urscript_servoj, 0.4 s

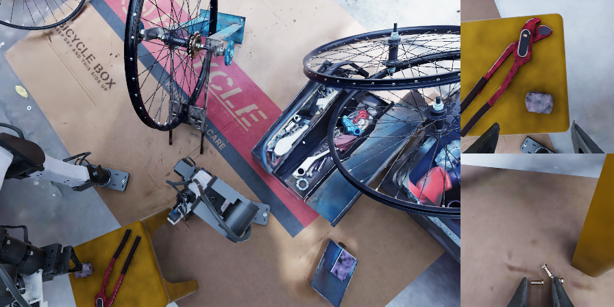R joints 66 80 16 -24 -55 -86, -68 -78 14, -74 36 -57, 44 90 0, 23. L joints -143 85 114 -93 3 8, -236 98 333, -38 -23 -90, -48 88 -2, 74. Camera 24 -340 1013, 16 15 -98, 22 -97 -11
servoj([1.1591, 1.3959, 0.2822, -0.4133, -0.9564, -1.5038]) # right
rq_move(191) # right
servoj([-2.4910, 1.4868, 1.9852, -1.6236, 0.0599, 0.1402]) # left
rq_move(49) # left

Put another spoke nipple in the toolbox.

servoj([1.1639, 1.4103, 0.2745, -0.4009, -0.9501, -1.5079]) # right
rq_move(226) # right
